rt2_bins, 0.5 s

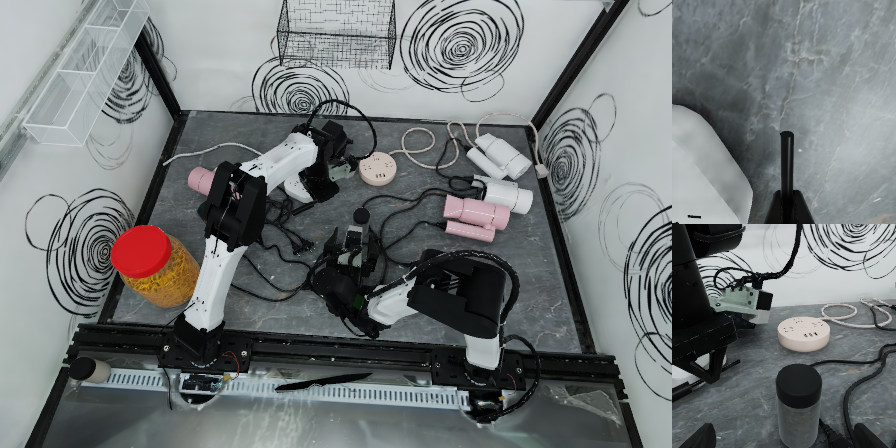R 266 -16 106, 99 -9 -9, -10 -99 -5, 77. L 413 75 36, 6 -4 -100, -79 -61 -2, 6. Camera -140 4 870, 49 3 -87, 6 -100 0

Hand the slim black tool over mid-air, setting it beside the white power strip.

0 128 128 128 127 127 128 44 128 128 127 127 129 128 255
